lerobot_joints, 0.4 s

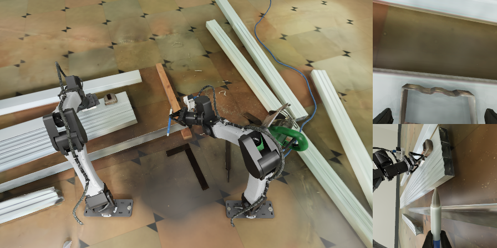R joints 31 104 62 15 -36 60, 370 39 160, 31 88 -36, 10 -41 -91, 9. L joints 21 126 101 -35 -4 -8, 502 505 68, 43 25 -87, 50 -87 0, 92. Camera -156 -33 932, 53 1 -85, 1 -100 0
{"right_j1.pos": 31.0, "right_j2.pos": 103.8, "right_j3.pos": 62.2, "right_j4.pos": 14.7, "right_j5.pos": -36.3, "right_j6.pos": 59.9, "right_grip.pos": 9, "left_j1.pos": 20.8, "left_j2.pos": 126.3, "left_j3.pos": 100.9, "left_j4.pos": -35.4, "left_j5.pos": -4.4, "left_j6.pos": -8.1, "left_grip.pos": 99}

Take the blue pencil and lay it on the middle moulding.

{"right_j1.pos": 31.0, "right_j2.pos": 103.8, "right_j3.pos": 62.2, "right_j4.pos": 14.7, "right_j5.pos": -36.2, "right_j6.pos": 59.9, "right_grip.pos": 0, "left_j1.pos": 18.7, "left_j2.pos": 118.4, "left_j3.pos": 104.7, "left_j4.pos": -49.6, "left_j5.pos": 1.0, "left_j6.pos": -7.5, "left_grip.pos": 100}
